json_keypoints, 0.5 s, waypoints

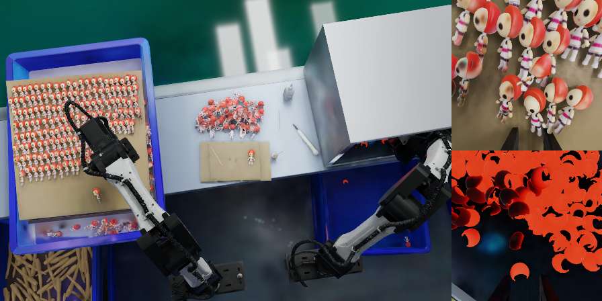R 315 -421 28, 46 31 -83, 56 -83 0, 26. L 349 351 129, 22 11 -97, 45 -89 0, 22. Camera 29 110 1413, 23 -3 -97, -15 -99 0
{"right": {"points": [259.7, -458.3, 128.2, 301.8, -402.0, 28.2, 327.7, -440.6, 28.2]}, "left": {"points": [323.6, 338.3, 245.6, 359.0, 332.3, 129.1, 339.9, 370.2, 129.1]}}

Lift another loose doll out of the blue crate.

{"right": {"points": [260.0, -456.6, 126.8, 304.4, -398.5, 29.0, 329.8, -436.3, 28.6]}, "left": {"points": [324.3, 338.5, 245.5, 360.2, 332.4, 129.2, 341.3, 370.1, 129.1]}}
